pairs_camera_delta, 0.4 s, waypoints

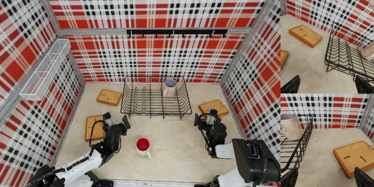R 390 132 879, 5 -61 79, 100 4 -3, 94. L -127 149 827, 0 -53 85, 91 -35 -23, 94. Camera 887, -2 -64 -77

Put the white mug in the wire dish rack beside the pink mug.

L: position x=+96 y=+96 z=-56 rotation rx=-16.4 ry=+2.9 rz=+20.9
